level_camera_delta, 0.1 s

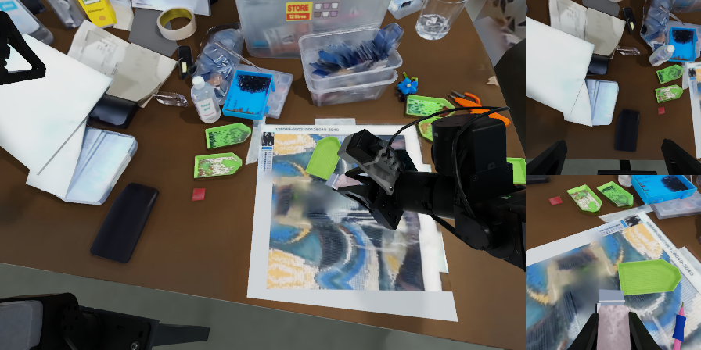R 105 485 217, -67 62 42, 51 -3 86, 28. L -322 246 271, 7 90 44, 99 0 -15, 92. Camera 540, -7 90 44, 100 8 0

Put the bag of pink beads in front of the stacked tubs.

R514486574512487500494 L500500500
